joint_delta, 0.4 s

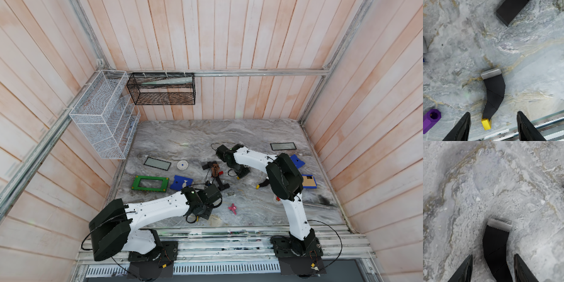R joints 39 126 93 -61 30 102, 363 -124 27, 26 -42 -87, -88 -48 -3, 45. L joints -60 78 46 -46 -10 -35, 153 98 56, 24 -9 -97, -40 -92 -2, 52. Camera -117 59 880, 63 -1 -78, -2 -100 0

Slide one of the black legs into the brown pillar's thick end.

R496519493515513491501 L500500500500500500499
